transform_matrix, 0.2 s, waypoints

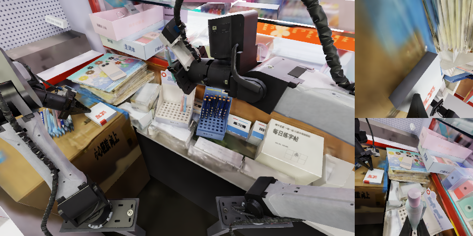R 284 14 392, 71 63 -31, 70 -62 34, 9. L 356 367 158, 30 -64 -71, 33 -63 71, 0. Camera -91 10 605, 67 -2 -74, -2 -100 1
right matrix: -0.021 0.704 0.710 0.284 0.457 -0.625 0.633 0.014 0.889 0.338 -0.309 0.392; gripper: 0.009
left matrix: 0.892 0.334 0.304 0.356 0.451 -0.625 -0.637 0.367 -0.023 0.705 -0.708 0.158; gripper: 0.000

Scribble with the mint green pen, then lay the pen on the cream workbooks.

right matrix: -0.001 0.588 0.809 0.281 0.621 -0.634 0.462 -0.066 0.784 0.502 -0.364 0.390; gripper: 0.000
left matrix: 0.895 0.363 0.259 0.350 0.443 -0.653 -0.614 0.374 -0.053 0.664 -0.745 0.141
